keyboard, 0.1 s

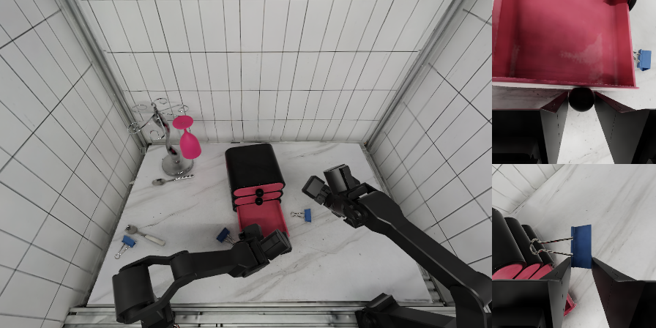R 256 617 363, 1 80 60, 82 34 -46, 21. L 68 765 266, 27 81 52, 90 -40 16, 28. Camera 802, 0 77 64, 100 0 0

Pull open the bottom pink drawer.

R> x11 L> d1 s3 x8
